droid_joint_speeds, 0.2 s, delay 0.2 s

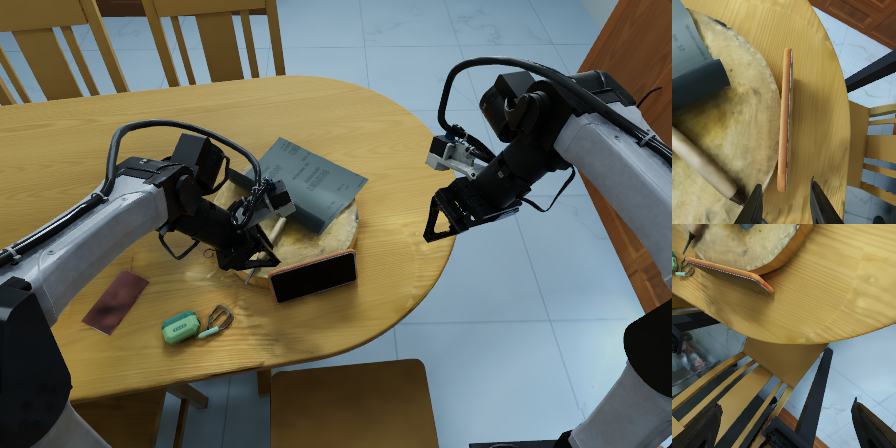R joints 12 107 105 -86 -23 -15, 329 -169 201, -5 41 -91, 46 -80 -38, 92. L joints -15 104 80 -55 36 48, 335 117 129, 1 -61 -80, -92 -32 24, 31. Camera 8 18 709, 55 -2 -83, -4 -100 0

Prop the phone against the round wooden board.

done
